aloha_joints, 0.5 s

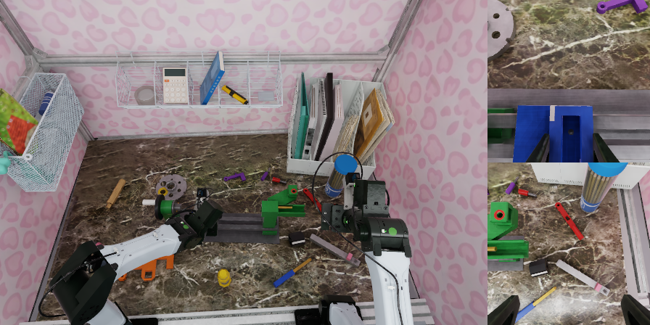R joints -6 57 72 -72 0 0, 229 -330 257, 54 -5 -84, -10 -99 -1, 93. L joints -47 96 58 -21 -24 -36, 317 65 76, 60 -5 -80, -8 -100 0, 36. Camera -88 -45 979, 57 -3 -82, -5 -100 0
[-0.823, 1.679, 1.004, -0.370, -0.424, -0.634, 0.39, -0.109, 0.990, 1.263, -1.256, -0.002, 0.003, 1.00]

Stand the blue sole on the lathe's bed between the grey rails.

[-0.822, 1.684, 0.995, -0.353, -0.424, -0.632, 0.61, -0.109, 0.990, 1.263, -1.256, -0.002, 0.003, 1.00]
